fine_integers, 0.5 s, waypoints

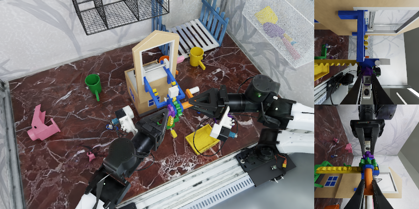R 171 -54 285, 39 92 1, -1 -1 100, 17. L 168 39 286, 51 -86 0, 0 0 100, 20. Camera -105 181 857, 47 -21 -86, -40 -92 0
17143,-5384,28501,3962,19911,20110,1688,16777,3851,28577,15326,4259,4205,2006

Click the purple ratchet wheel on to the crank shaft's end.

17059,-5298,28355,3974,20013,20036,2729,16778,3827,28561,15334,4262,4205,3342
